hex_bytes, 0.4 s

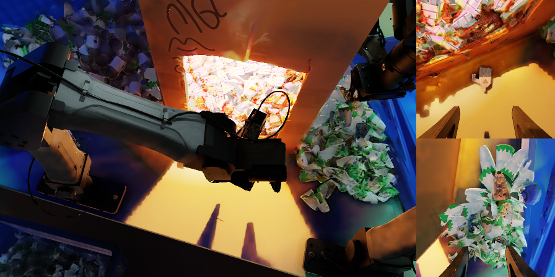R 330 557 365, -5 99 13, 99 3 13, 44. L 64 626 238, 23 91 36, 86 -1 -51, 60. Camera 717, 0 90 43, 100 0 0

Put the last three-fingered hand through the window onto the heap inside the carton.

80080080080080080084D7EB7F39E181A7F9802571
